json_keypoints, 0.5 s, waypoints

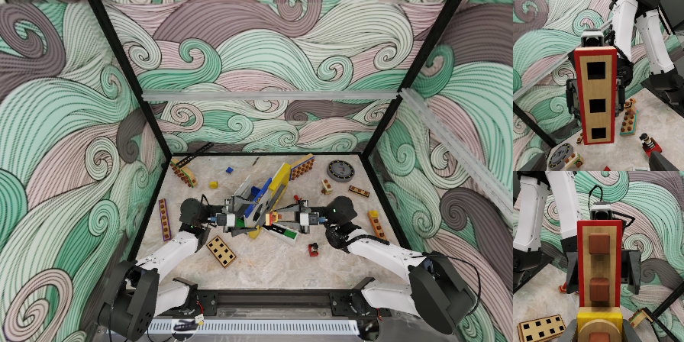R 192 -9 293, -9 99 11, 83 1 56, 30. L 195 68 292, -10 -99 8, -82 4 -58, 75. Camera -116 52 876, 65 1 -76, 0 -100 -1
{"right": {"points": [202.2, -127.9, 280.1, 171.1, -9.3, 278.8, 212.7, -8.6, 306.6]}, "left": {"points": [206.5, 187.2, 282.1, 155.7, 69.8, 264.2, 233.5, 66.5, 319.3]}}

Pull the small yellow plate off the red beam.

{"right": {"points": [200.3, -132.9, 284.8, 184.4, -13.9, 294.5, 200.8, -14.3, 306.1]}, "left": {"points": [207.3, 184.6, 283.9, 159.0, 66.2, 266.8, 236.9, 64.7, 321.1]}}
